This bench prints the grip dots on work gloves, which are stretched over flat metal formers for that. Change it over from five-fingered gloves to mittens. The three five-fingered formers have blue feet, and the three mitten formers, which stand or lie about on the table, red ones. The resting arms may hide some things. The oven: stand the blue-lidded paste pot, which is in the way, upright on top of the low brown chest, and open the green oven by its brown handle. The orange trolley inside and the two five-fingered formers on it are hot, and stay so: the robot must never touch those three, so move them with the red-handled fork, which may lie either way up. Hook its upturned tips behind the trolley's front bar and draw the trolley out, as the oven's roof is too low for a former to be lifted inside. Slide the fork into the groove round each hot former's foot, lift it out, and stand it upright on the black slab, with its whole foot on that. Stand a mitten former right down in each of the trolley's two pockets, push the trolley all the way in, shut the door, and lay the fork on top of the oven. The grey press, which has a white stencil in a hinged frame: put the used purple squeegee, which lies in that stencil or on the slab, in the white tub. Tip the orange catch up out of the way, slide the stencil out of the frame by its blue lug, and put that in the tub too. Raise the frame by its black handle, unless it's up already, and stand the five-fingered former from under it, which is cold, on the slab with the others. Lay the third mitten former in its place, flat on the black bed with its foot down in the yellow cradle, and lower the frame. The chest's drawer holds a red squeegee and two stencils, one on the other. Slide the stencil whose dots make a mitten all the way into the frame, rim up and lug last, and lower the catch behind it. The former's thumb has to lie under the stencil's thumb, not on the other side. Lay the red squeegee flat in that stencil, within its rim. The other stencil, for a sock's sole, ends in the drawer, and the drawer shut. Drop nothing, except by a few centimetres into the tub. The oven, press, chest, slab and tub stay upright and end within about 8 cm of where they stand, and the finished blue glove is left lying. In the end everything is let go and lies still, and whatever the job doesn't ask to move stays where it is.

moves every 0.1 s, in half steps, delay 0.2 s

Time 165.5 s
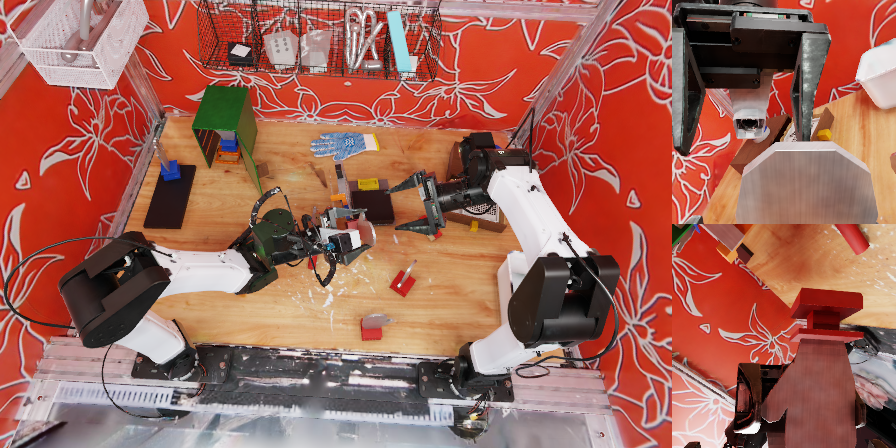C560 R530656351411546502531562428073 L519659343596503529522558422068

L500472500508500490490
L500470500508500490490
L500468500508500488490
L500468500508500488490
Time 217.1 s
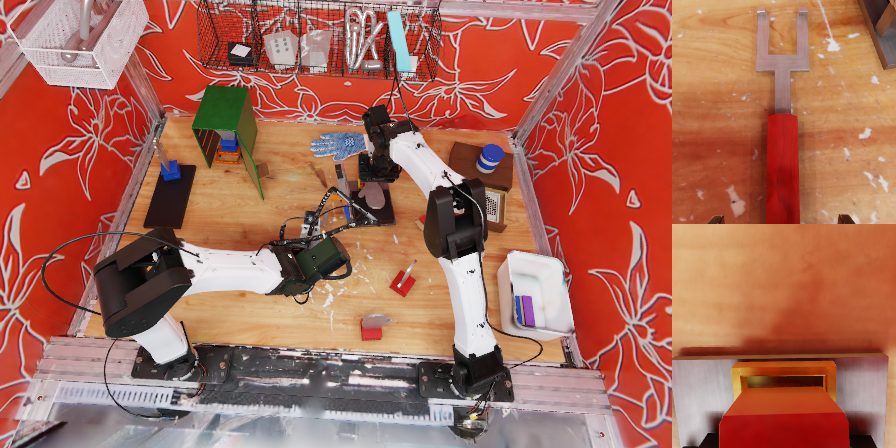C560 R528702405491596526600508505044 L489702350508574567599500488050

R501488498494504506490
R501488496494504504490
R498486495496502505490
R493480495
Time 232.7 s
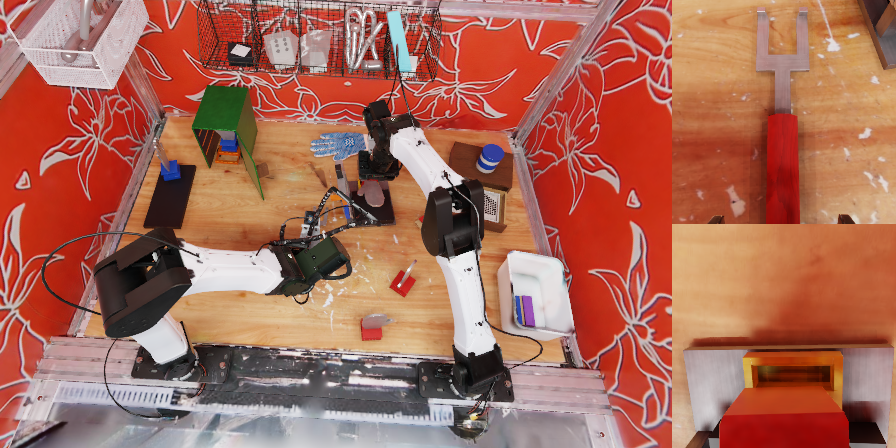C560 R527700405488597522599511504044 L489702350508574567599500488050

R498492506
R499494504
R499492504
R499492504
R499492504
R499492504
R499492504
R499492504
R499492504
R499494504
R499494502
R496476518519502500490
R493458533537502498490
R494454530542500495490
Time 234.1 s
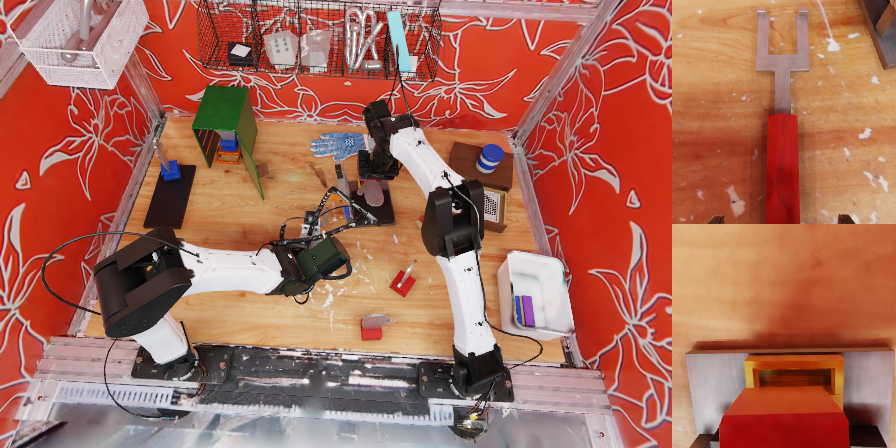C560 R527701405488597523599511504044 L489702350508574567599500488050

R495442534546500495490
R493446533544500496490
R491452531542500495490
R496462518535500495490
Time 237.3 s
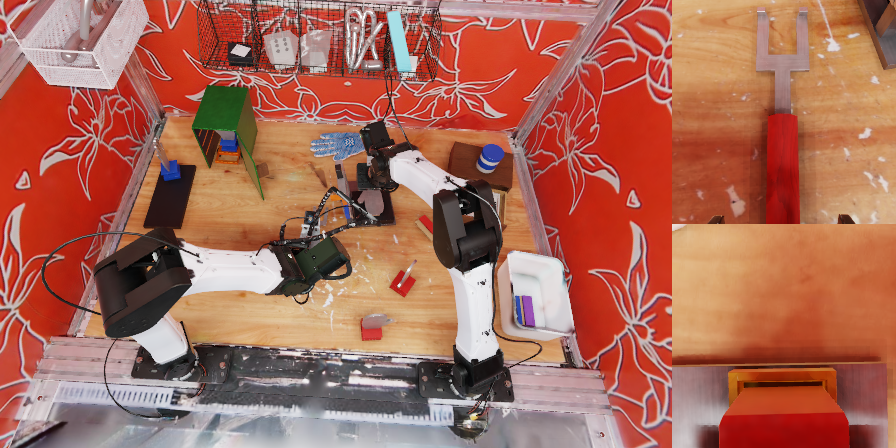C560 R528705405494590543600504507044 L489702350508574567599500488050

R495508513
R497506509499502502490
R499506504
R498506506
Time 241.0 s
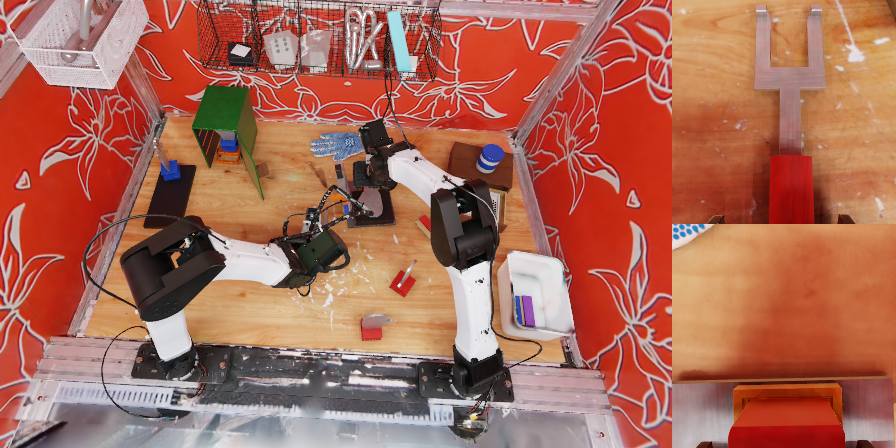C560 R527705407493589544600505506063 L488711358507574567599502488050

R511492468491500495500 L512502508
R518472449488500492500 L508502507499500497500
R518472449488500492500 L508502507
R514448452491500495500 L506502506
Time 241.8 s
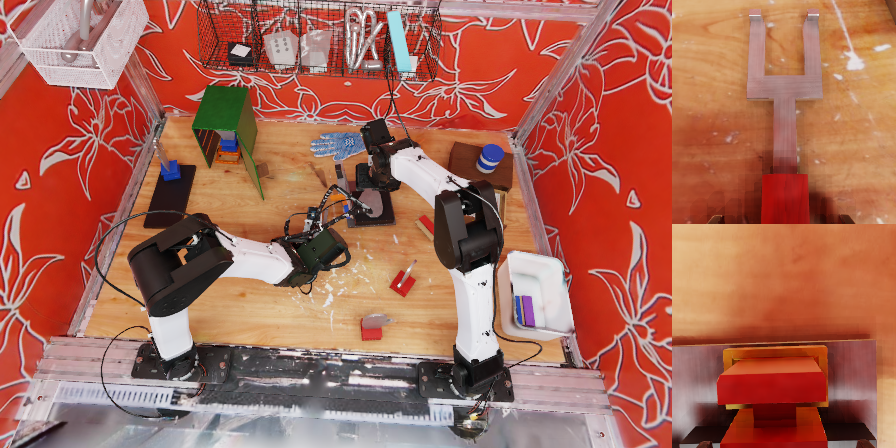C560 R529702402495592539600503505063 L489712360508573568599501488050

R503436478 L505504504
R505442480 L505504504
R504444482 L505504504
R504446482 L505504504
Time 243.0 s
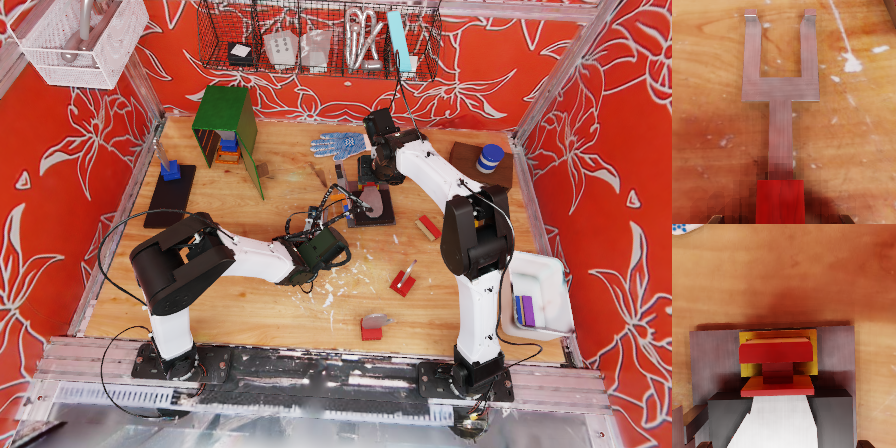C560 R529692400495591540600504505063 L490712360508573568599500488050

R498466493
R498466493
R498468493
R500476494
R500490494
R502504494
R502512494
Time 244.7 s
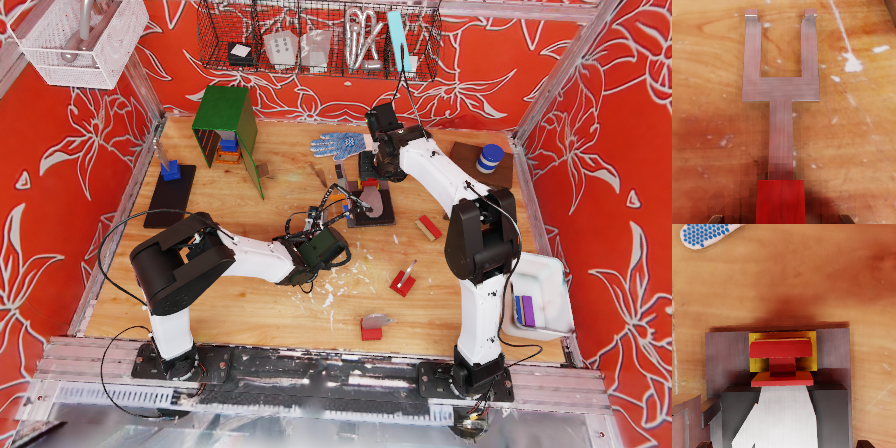C560 R529687399493590543600505506063 L490712360508573568599500488041

R501510498 L500500500498500499481
R501510498 L500500500498500499481
R501510498 L500500500500500500481
R501510498
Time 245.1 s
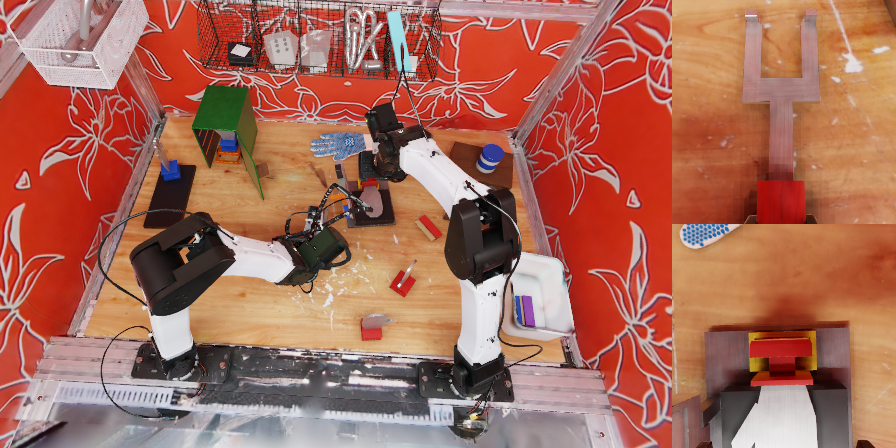C560 R529687399493590543600505506063 L490712360508573568599500488020

R501510498
R501510498
R501508498
R501508498
R501508498
R501508498
R501508498
R501508498
R501508498
R501508498
R501508498
R501508498
R506502489496502494479 L497488497499500502490
R512496479493502489479 L494476494499500504490
R503452472501504485488 L487454489
R497406472510504484500 L480430485498500506490
R483350481529504485500 L447410471499504504490
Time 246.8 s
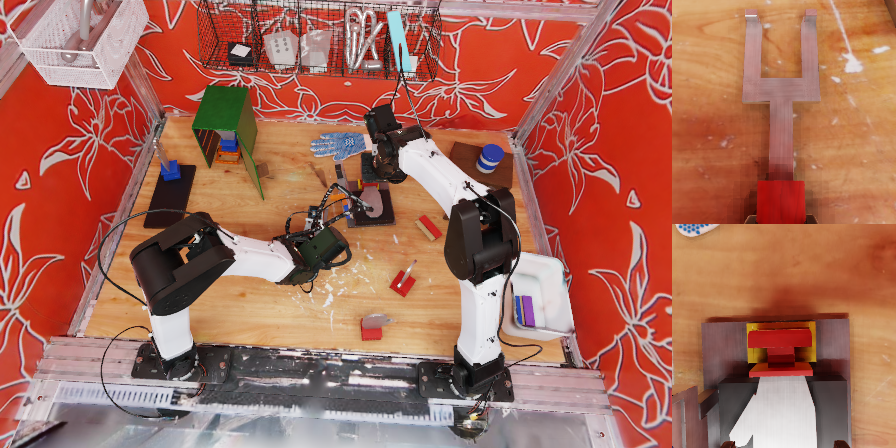C560 R529688397495591540600502506043 L490712360507574567599501488020

R476308490543506485500 L421396464500504500490
R457296485561508487500 L392396465503508499490
R441306480572508489500 L374412467501510503490
R443376474563508490500 L370430485502514501490
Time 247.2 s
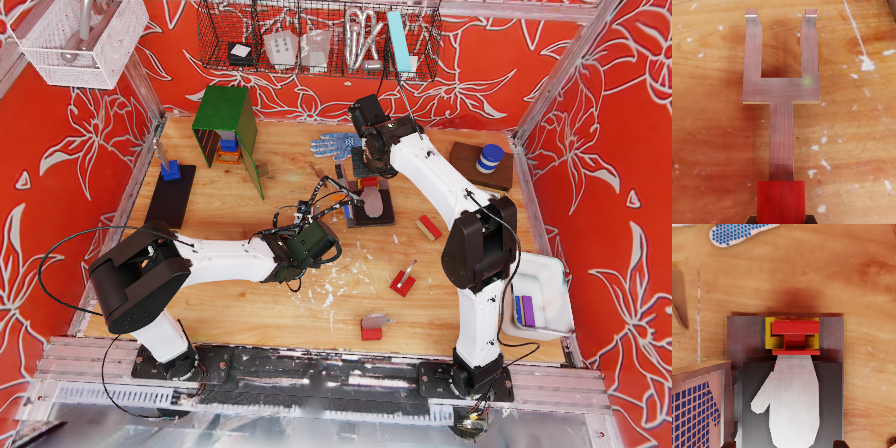C560 R522671394501587550599494509043 L481700356507575565599501487020

R452436481554510496500 L375438499504518499490
R470484490546514495500 L381446533511520498490
R476496496545514499500 L390448555518522496490
R475506493544512500500 L395468584522520499490
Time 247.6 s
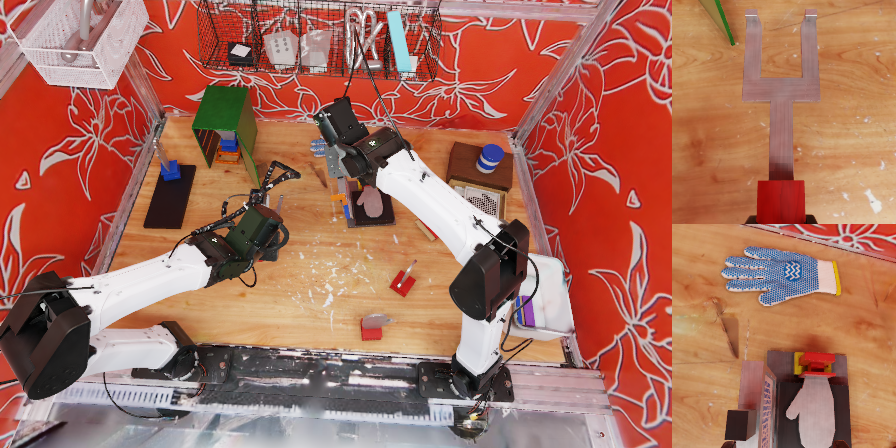C560 R509656386503571570598485512043 L458689356509574566599499488020

R470510488543508504500 L402478606526520498490
R479500486532506505500 L417494624525516500490
R487488489523504506500 L428504636525514500490
R497466501520506509500 L454506628523512500490
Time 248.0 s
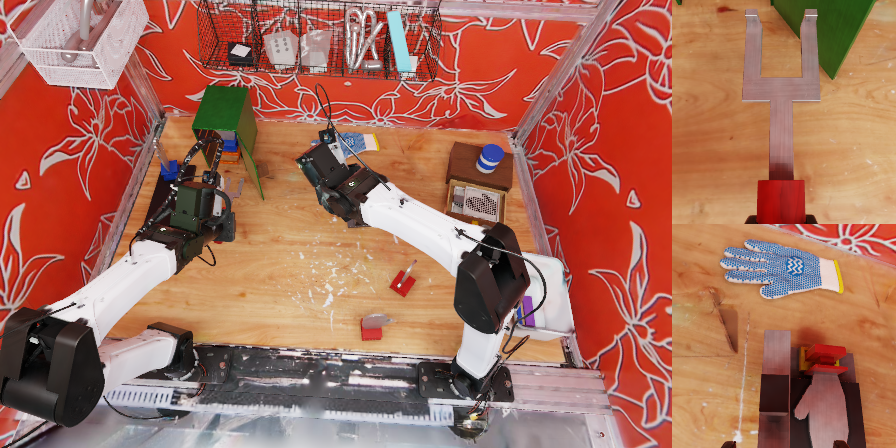C560 R505668381507563577596476511043 L434689367506574567600499492020

R506458506518508510500 L470492623526510498490
R507458509516508510500 L483484593523508500490
R507460509514508509500 L489490564515504501490
R508464507512508508500 L494480540514504503490
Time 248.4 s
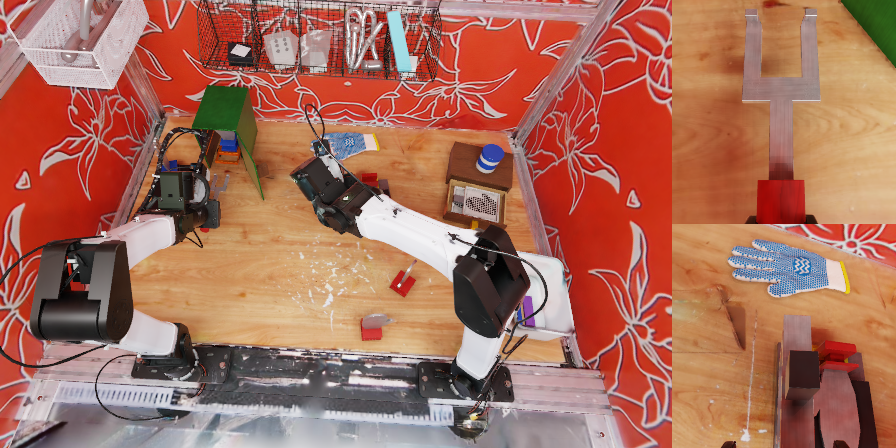C560 R503670379507560579596475511043 L423700380506577564600498493020

R508466507512508508500 L501472534515504501490
R508466507512508508500 L504462531518504502490
R508466507512506508500 L504460531519504500490
R508466507512506508500 L504462531517504500490
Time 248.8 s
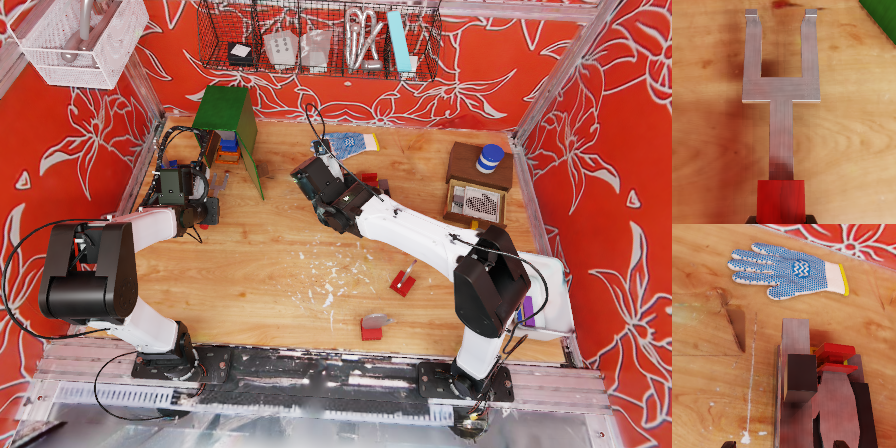C560 R503669379507560580596475510043 L421703383505578563600499493020

R508466507512506508500 L504462531519504500490
R508466507510506508500 L504462531519504500490
R508466507510506508500 L505462529517504500490
R509470505511506506500 L505464529516504501490
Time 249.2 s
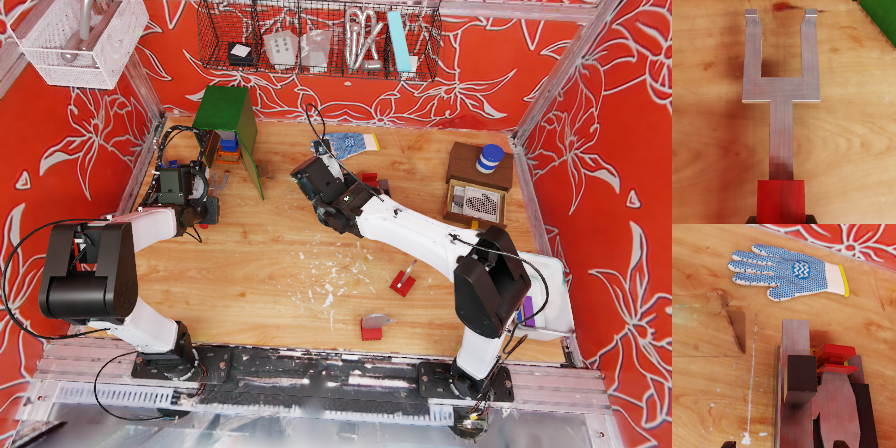C560 R503669379506560580596476510043 L421703383505578563600499493020

R508474507509506505500 L505464529516504501490
R508478507509506505500 L505464529517504500490
R507480505507506505500 L505464529517504500490
R507480505507506505500 L505464529517504500490
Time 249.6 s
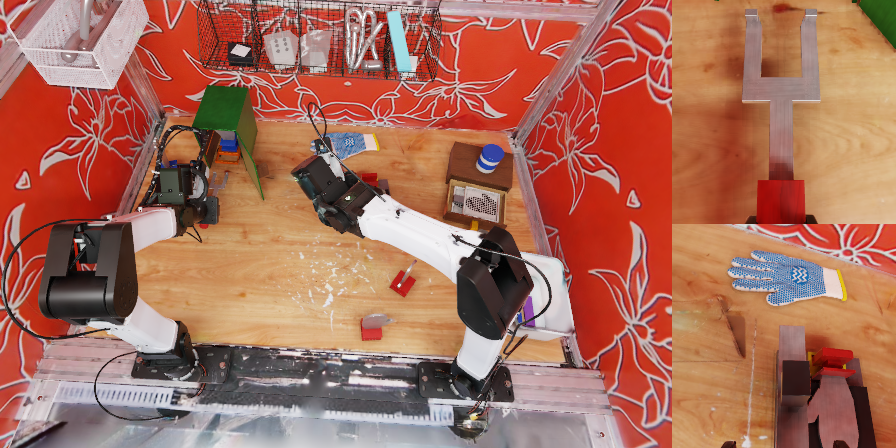C560 R503668379506558581597477510043 L421703383505578563600499493020

R507480505507506505500 L505464529516504501490
R507480505507506505500 L505464529516504501490
R507480505507506505500 L504466527516502501490
R507480505507506505500 L505470523515502501490
R507480505507506505500 L504472520513502500490
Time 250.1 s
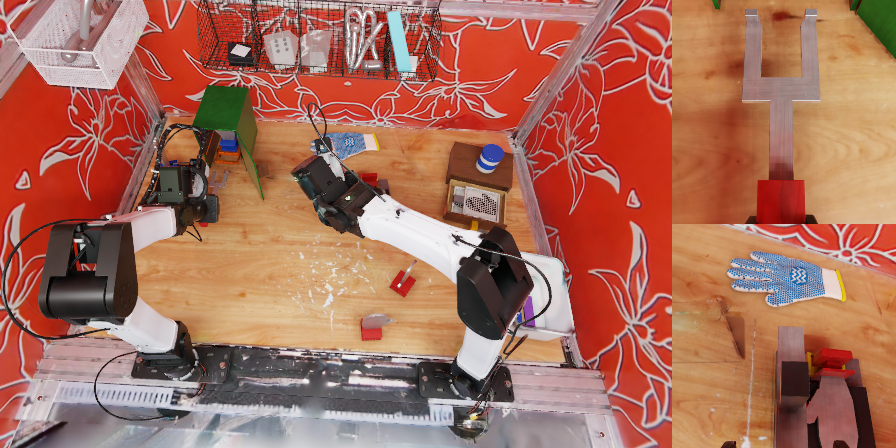C560 R503667380506558581597476509043 L421702384506577564600499493020

R505482504507504505500 L504474518513502500490
R503484503505504504500 L504474520513502500490
R501490503 L504474518513502500490
L504474518513502500490
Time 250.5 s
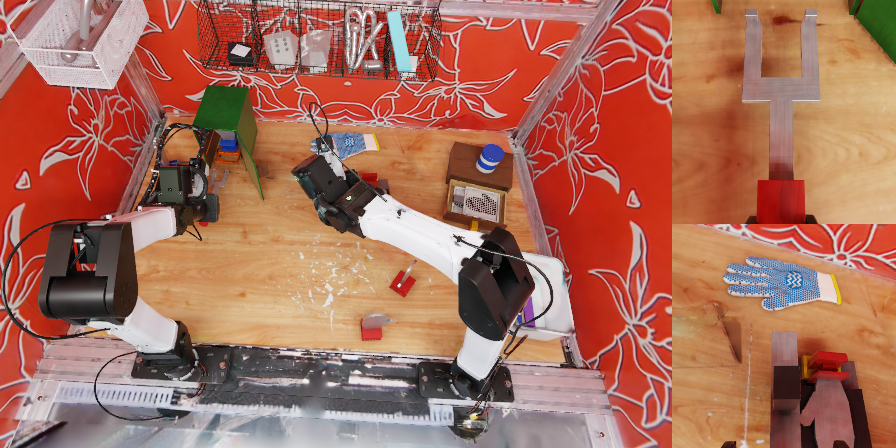C560 R504666380507556582597477507043 L421702385506576564600499493020

L504474518513502500490
L504474518513502500490
L504474518513502500490
L505476516511502499490
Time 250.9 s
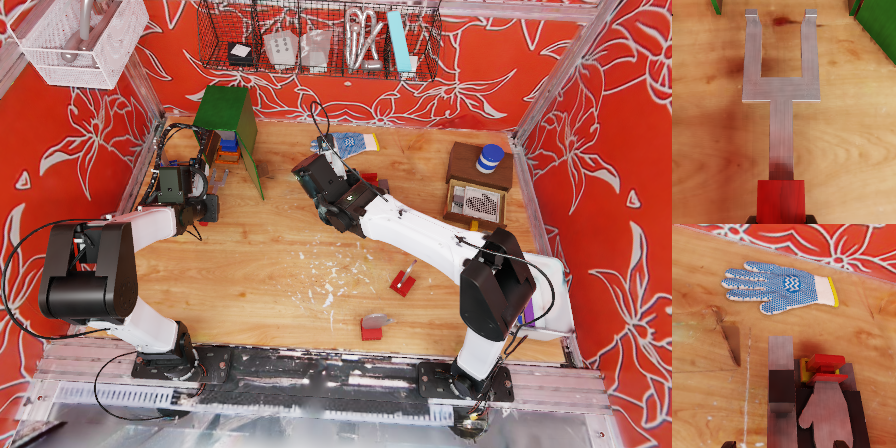C560 R504665380508556583597477506043 L421701385506576565600499493020

L504480512508502501490
L504484508506502500490
L504486508
L504486506
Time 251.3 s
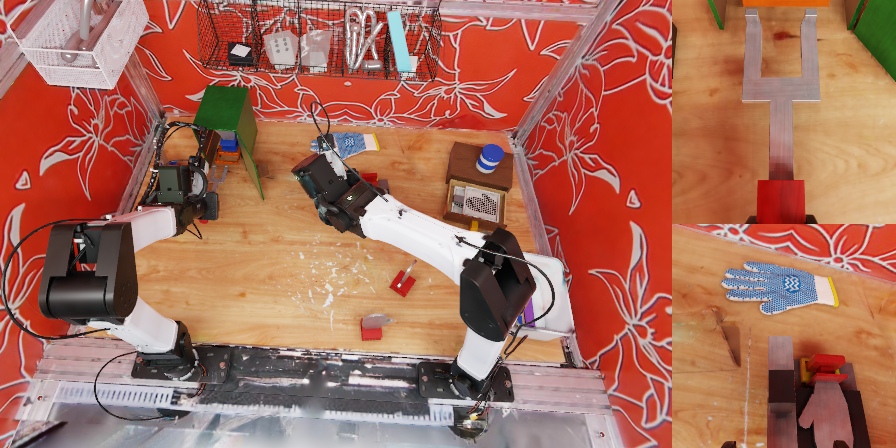C560 R504665380508556583597478506043 L421700386506574567600499492020

L504486506
L504488506
L504488506
L504488506
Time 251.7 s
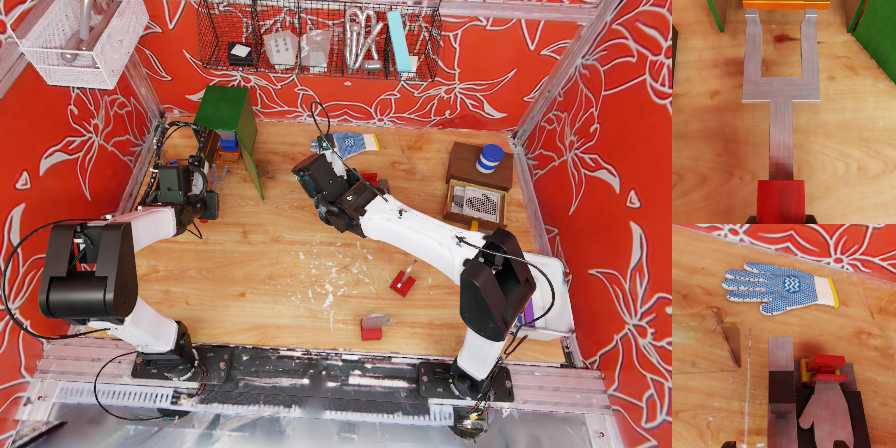C560 R504665380507556583597478506043 L421700386506574567600499492020

L504488506
L503488503
L503488503
L501490503
L501490503
L501490503
R496514524499498502500 L501490503
R491522544501496503500 L501490503
R484526552501496503500 L501490503
R488536553 L501492503
R489536543499494502500 L501494503
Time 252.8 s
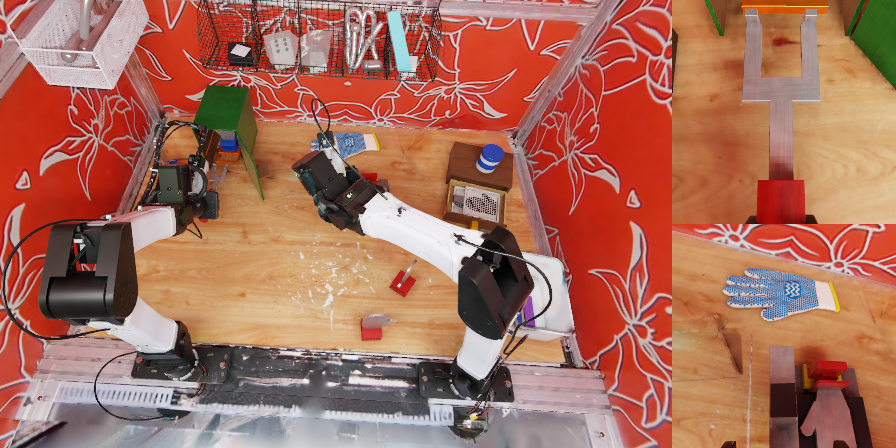C560 R504665383507555583598479505043 L421699387506573568600499492020

R492530535499494502500
R493526532499494502500
R495526526
R494526523498494499500
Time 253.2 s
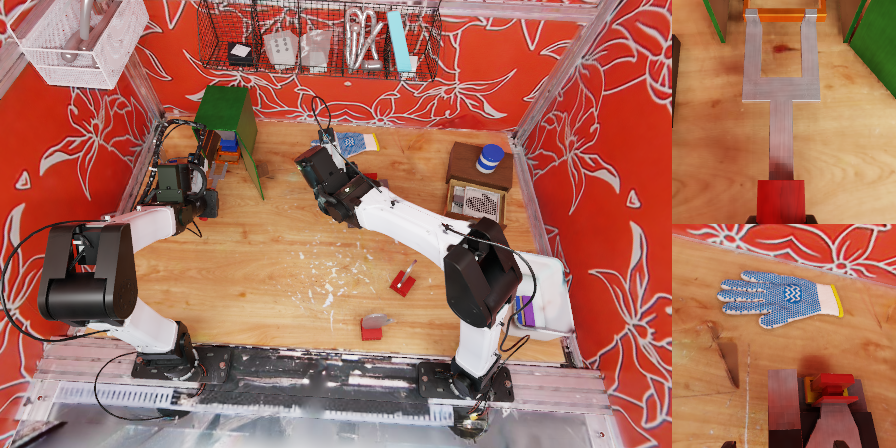C560 R504669388508555583598479504043 L421698387506573569600500492020

R493522519
R493520514
R492516512
R492512504
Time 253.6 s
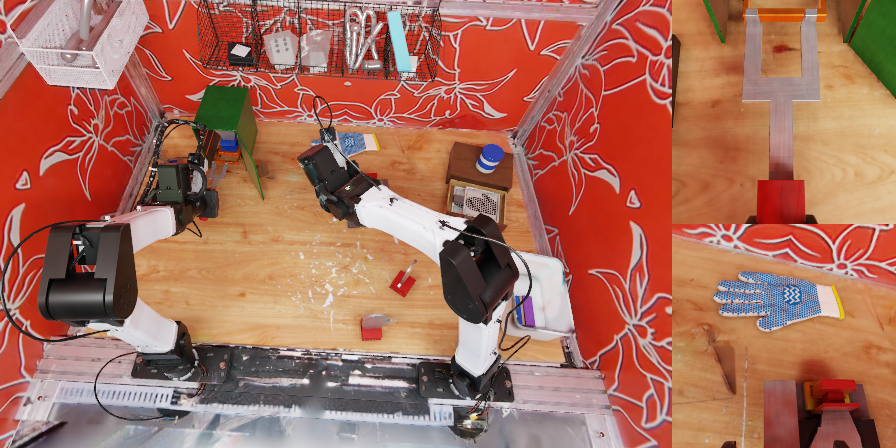C560 R505671390508555583598479504043 L421698387506573569600500492020

R494510498498496499500
R496508494
R497508497499496497475
R499508497497496497475
R501508498497496497486
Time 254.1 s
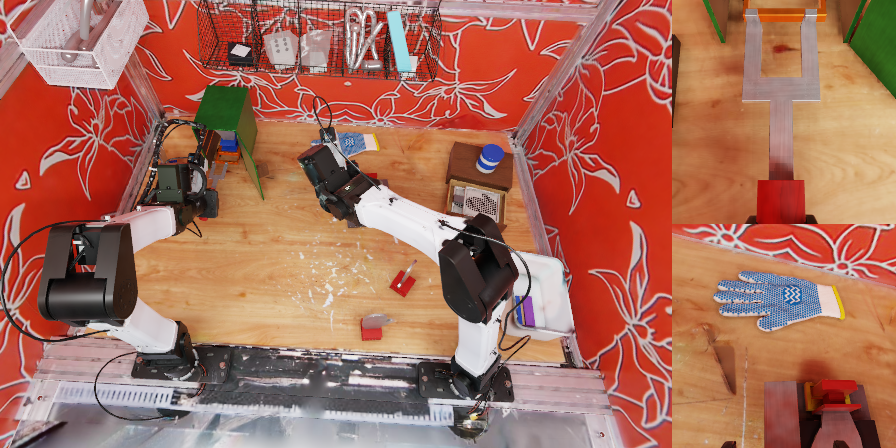C560 R505671391508555583598479505037 L421698387506573569600500492020

R499508497
R499508497
R499508497
R499508497
R499508497
R499508497
R499508497
R497508497
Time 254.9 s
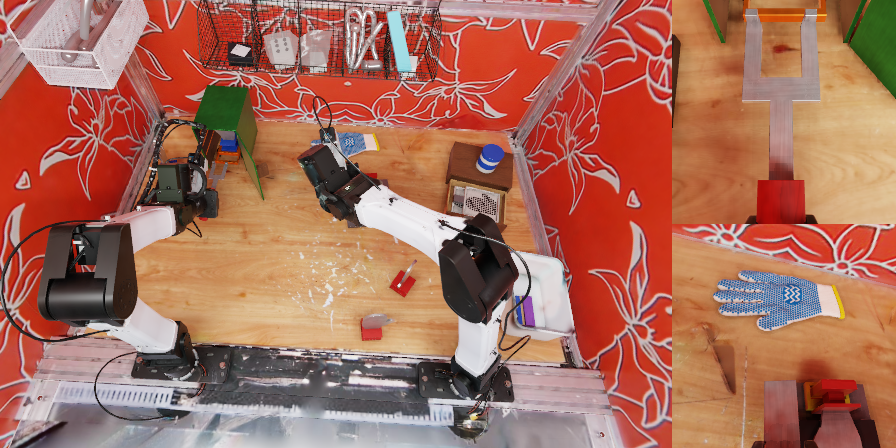C560 R505671391508555583598479505018 L421698387506573569600500492020

R499508497
R499508497
R499508497
R499506497
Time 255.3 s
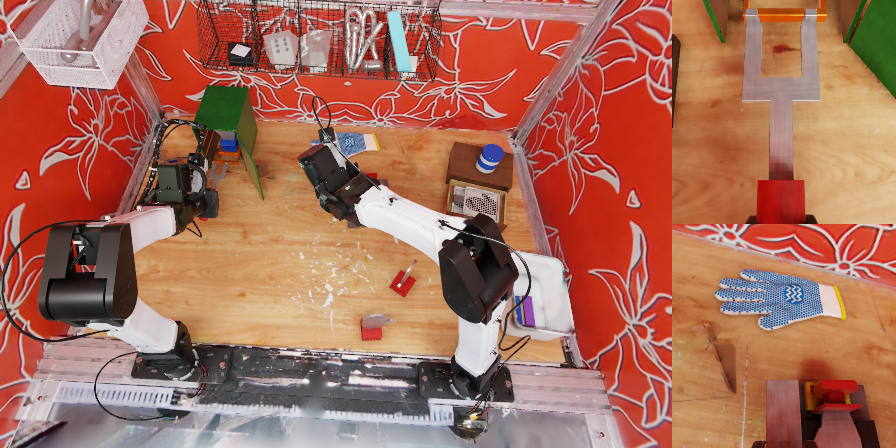C560 R504671391507555583597478506018 L421698387506573569600500492020

R501506498
R501506498
R501506498
R501506498
R501506498
R501506498
R501506498
R516494503501502528500
R530482506501504553500
R548474508502508566500
R561468513501512570500
R562474515500514568500
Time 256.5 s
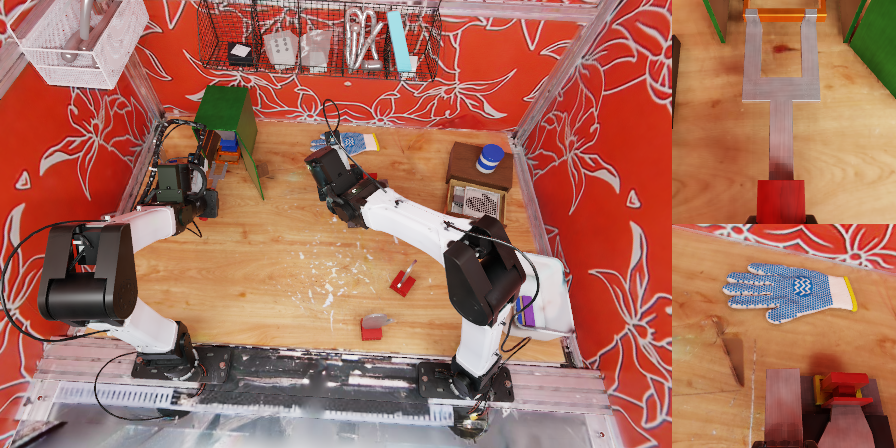C560 R507673390501558582599488507018 L421698387506573569600500492020

R558480516500512568500
R556486515498512567500
R556490515499512565500
R552496514497510564500
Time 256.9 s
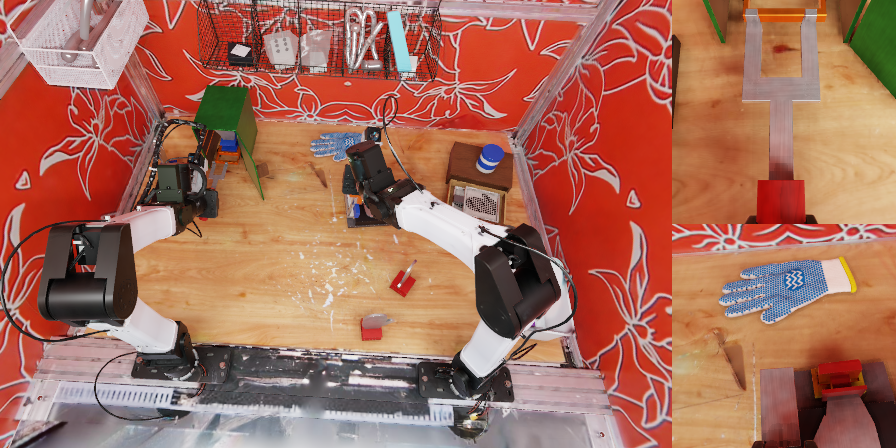C560 R518673391489559580598518500018 L421698387506573569600500492020

R548500514497510564500
R544518513493508563500
R545534516490508560500
R545540516490508560504
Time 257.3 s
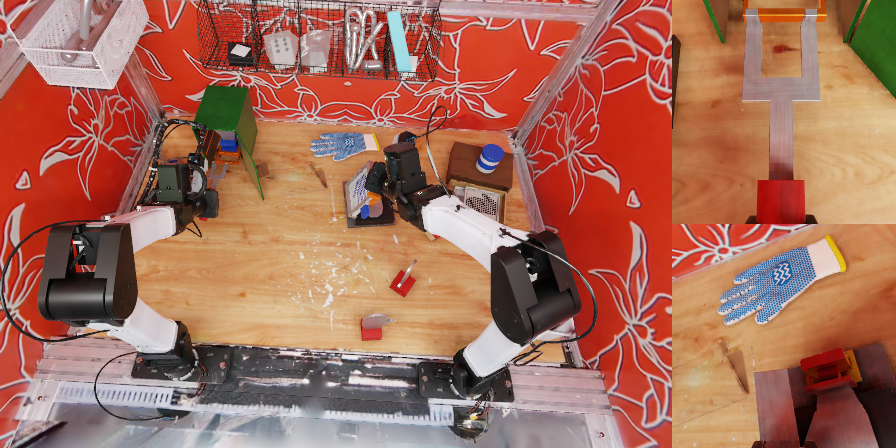C560 R527676392479559578591542493018 L421698387506573569600500492020

R544546513488508559500
R540550514486508559500
R528548512488504559500
R522550510489502557500
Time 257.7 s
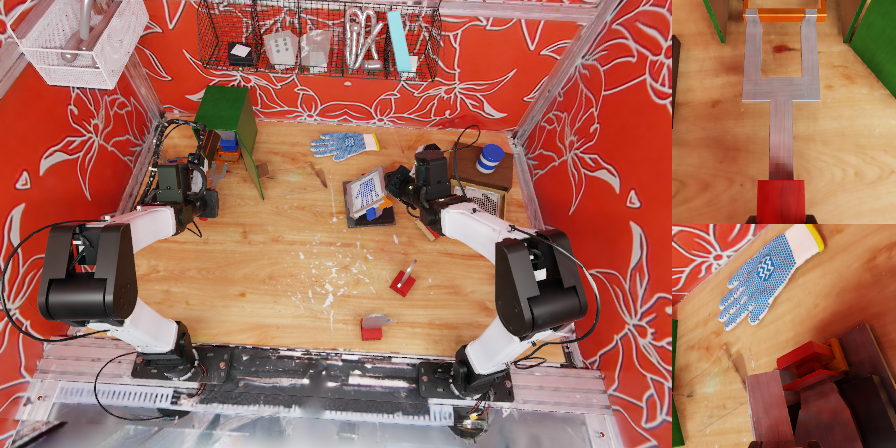C560 R537684392466557575573567483021 L421698387506573569600500492020

R520554509487502557500
R517560506485502554500
R513566505484502552500
R510562501486502542500
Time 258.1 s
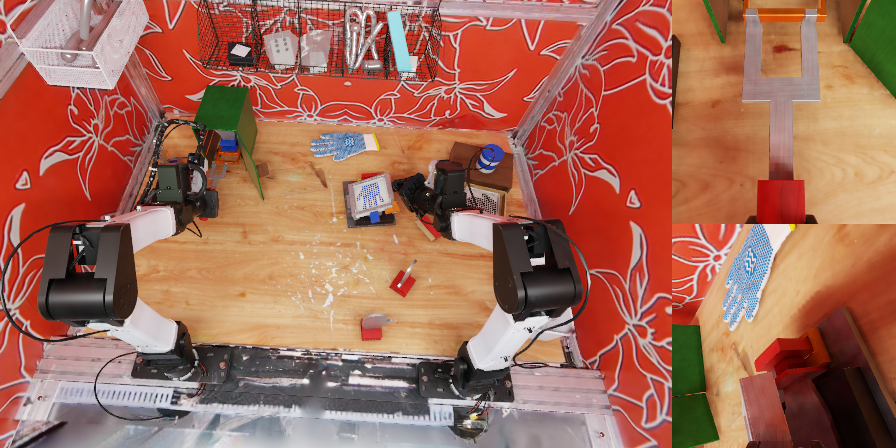C560 R542692393452551572551582475022 L421698387506573569600500492020

R508558501486502533500
R508558496486502523500
R508564494484504516500
R508554494484504509500
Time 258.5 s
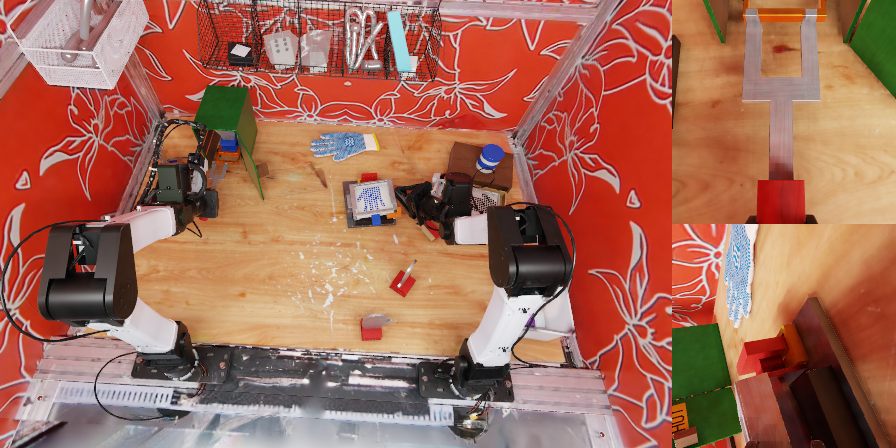C560 R544699393443545569534589470023 L421698387506573569600500492020

R507548492486504504500
R508536496489506496500
R506530500491506495500
R506530500492506493500
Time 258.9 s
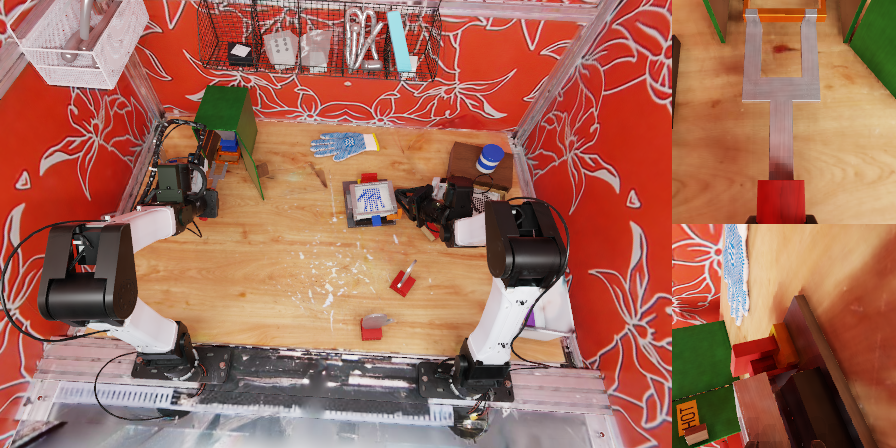C560 R545702393439541568526591468024 L421698387506573569600500492020

R510530501491506495500
R511530499491506495500
R511530499491506495500
R510530501491506495500
R508530501491506495500
R508530501491506495500
R511530499491506495500
R511530499492506493500
R510530501491506495500
R511530499491506495500
R511530499491506495500
R508530501491506495500
R507512505495504490509
R506494508501504485509
R505492510501504485506
R501480515505502485500
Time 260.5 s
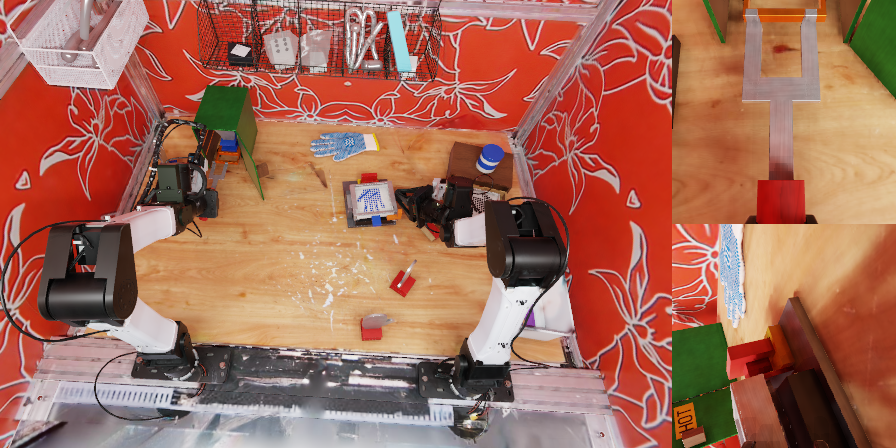C560 R545703393441544568528590466029 L421698387506573569600500492020

R500480517507502492508
R501486515507500498508
R502492513505500504505
R502492513507500505500
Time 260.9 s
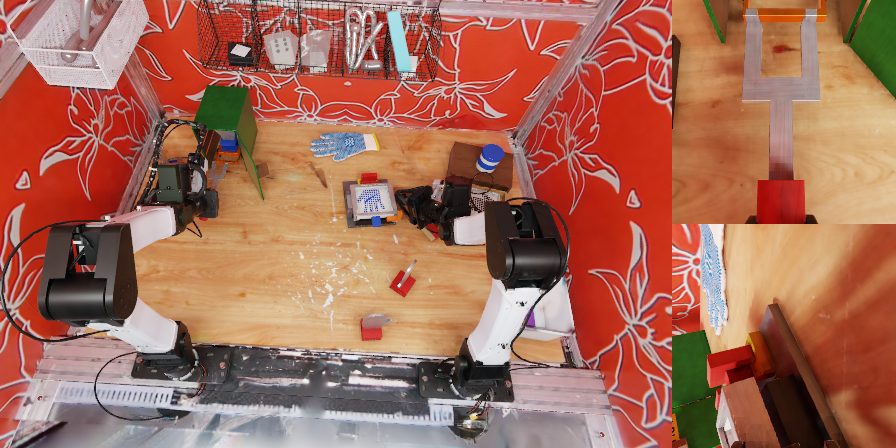C560 R546705393444548568531588464037 L421698387506573569600500492020

R500492513507498505500
R498494512505498504500
R498500506501500503500
R499504502497500501500
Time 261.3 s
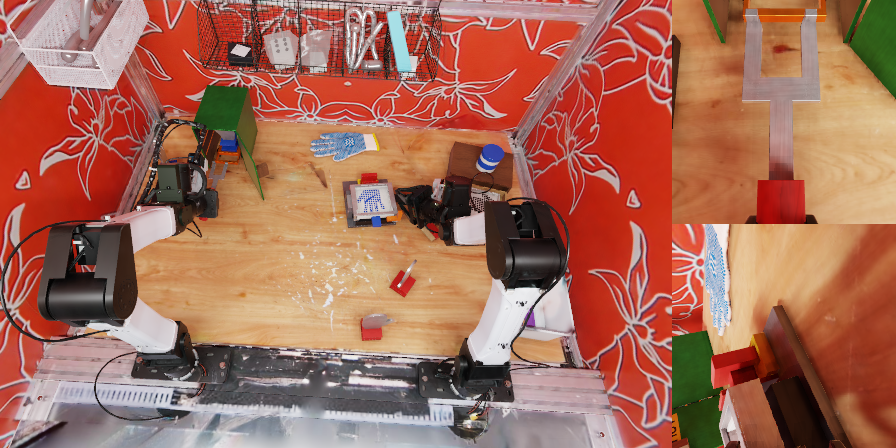C560 R546704393444547568531588465039 L421698387506573569600500492020

R500504500
R498504499
R499504502
hold
hold
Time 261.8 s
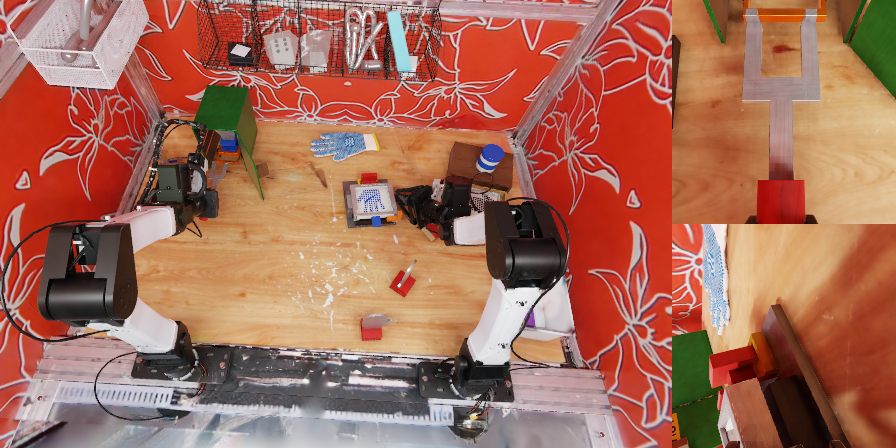C560 R546705393444547568531588464039 L421698387506573569600500492020

hold
hold
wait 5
R499496502
R499496502
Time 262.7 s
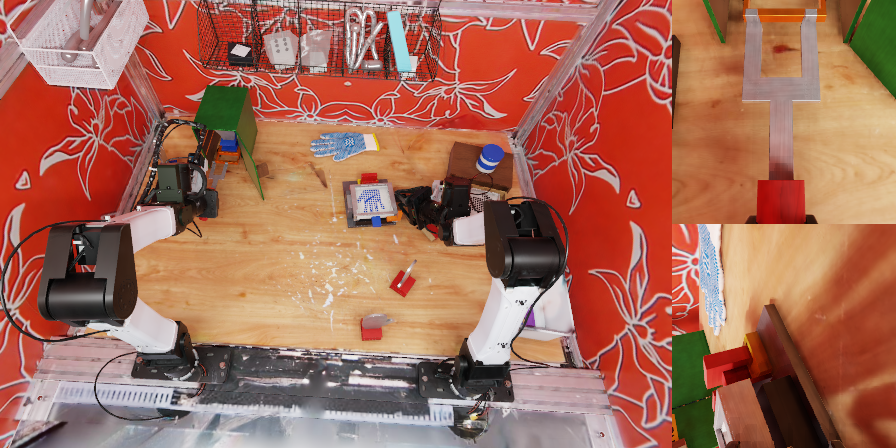C560 R546706393444548567531588463039 L421698387506573569600500492020

R499496502
R499496502
R511490474498496499500 L502514505504500501490
R523484446494492500500 L506526513506500502490
R543472430493494489500 L506542515
R556460424495494479500 L507558511501500498490
R561458451502492452500 L504562506
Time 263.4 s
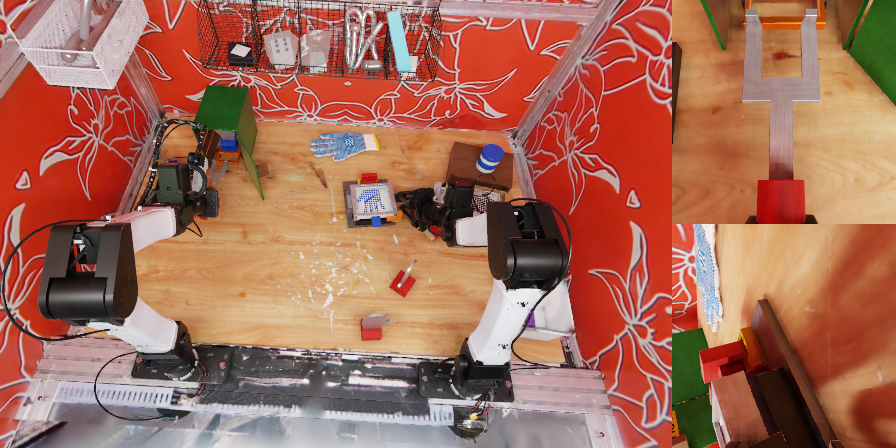C560 R548705390443550566531587461039 L421699388506571570600500492020

R563468471503486429500 L504558506498498499490
R564478475500482415500 L506544519
R567474477497480410500 L507534528
R566466462495474410500 L505528534496500499490
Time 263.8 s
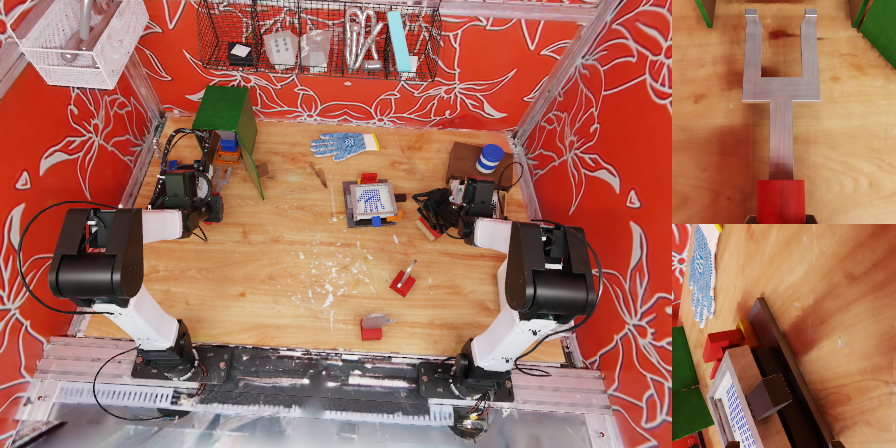C560 R557698385452559565548579463039 L422707389506572569600499492020

R564460450491470410500 L505520542496498499490
R565456436486466411500 L505510546
R565452427481464413500 L507514541494500500490
R562446420480462417500 L506500525494500500490
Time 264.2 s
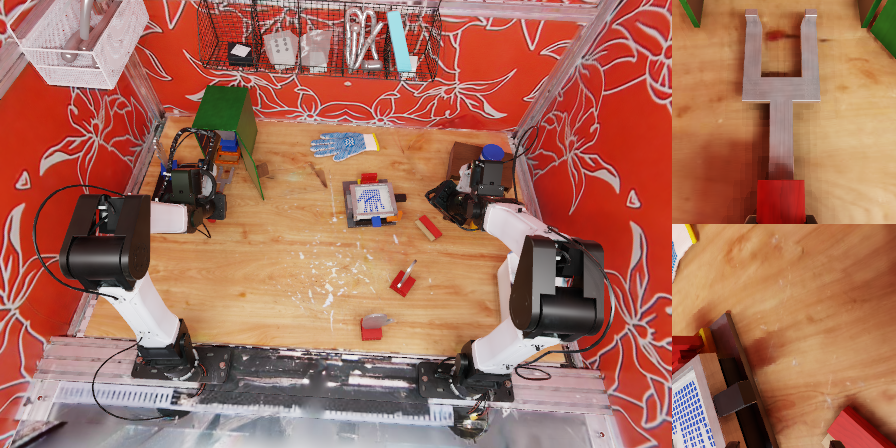C560 R566692383472575561579554470039 L422710394506573569600499492020

R558440417478460423500 L506482515497500501490
R548440423480464434500 L504472506
R540442433485468444500 L505464504502500501490
R528456457492478461500 L504464508
